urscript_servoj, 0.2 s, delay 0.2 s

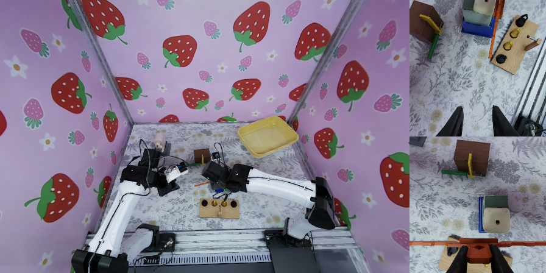R joints 65 94 80 -53 27 46, 231 5 184, 55 14 -82, 23 -97 -1, 26. L joints -12 60 59 -69 24 50, 194 196 200, 22 -48 -85, -91 -41 0, 33. Camera -128 76 911, 64 -2 -77, -3 -100 0
servoj([1.1291, 1.6411, 1.3967, -0.9228, 0.4638, 0.7948]) # right
rq_move(182) # right
servoj([-0.2035, 1.0483, 1.0380, -1.2082, 0.4233, 0.8704]) # left
rq_move(160) # left

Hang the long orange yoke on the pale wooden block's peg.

servoj([1.4024, 1.6991, 1.3353, -1.1402, 0.6238, 1.4119]) # right
rq_move(211) # right
servoj([-0.1899, 1.0626, 1.0473, -1.2120, 0.4260, 0.8729]) # left
rq_move(161) # left
